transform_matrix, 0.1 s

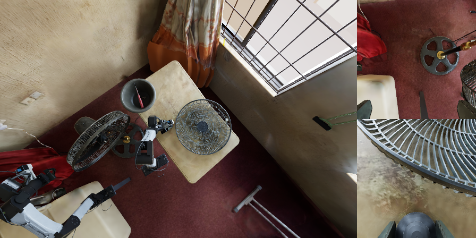R 209 -488 22, -13 -75 -65, -99 15 2, 43. L 276 278 318, 47 2 -88, 2 -100 -1, 92. Camera 16 -441 1201, 17 -11 -98, -51 -86 1
right matrix: -0.084 -0.989 -0.126 0.209 -0.642 0.150 -0.752 -0.488 0.762 0.018 -0.647 0.022; gripper: 0.043
left matrix: 0.882 0.016 0.470 0.276 0.009 -1.000 0.017 0.278 0.470 -0.011 -0.882 0.318; gripper: 0.092

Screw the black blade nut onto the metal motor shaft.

right matrix: 0.158 -0.965 0.208 0.244 -0.532 -0.260 -0.806 -0.454 0.832 0.017 -0.555 0.081; gripper: 0.039
left matrix: 0.882 0.015 0.471 0.276 0.008 -1.000 0.017 0.278 0.471 -0.011 -0.882 0.318
